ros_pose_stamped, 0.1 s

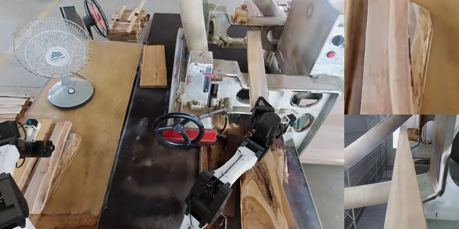R 559 -517 358, 99 -9 6, 5 -2 -100, 23. L 415 365 166, 61 3 -79, 5 -100 0, 94. Camera -157 -225 1019, 68 5 -73, 7 -100 0
right_pose: {position: {x: 0.5585, y: -0.5172, z: 0.3580}, orientation: {x: -0.468, y: 0.504, z: -0.540, w: 0.486}}
right_gripper: {position: 0.0233}
left_pose: {position: {x: 0.4145, y: 0.3648, z: 0.1658}, orientation: {x: -0.947, y: -0.023, z: -0.321, w: 0.006}}
left_gripper: {position: 0.0942}

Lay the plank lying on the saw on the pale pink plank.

right_pose: {position: {x: 0.5389, y: -0.5003, z: 0.4029}, orientation: {x: -0.459, y: 0.456, z: -0.579, w: 0.496}}
right_gripper: {position: 0.0000}
left_pose: {position: {x: 0.4144, y: 0.3650, z: 0.1657}, orientation: {x: -0.947, y: -0.023, z: -0.321, w: 0.006}}
left_gripper: {position: 0.0946}
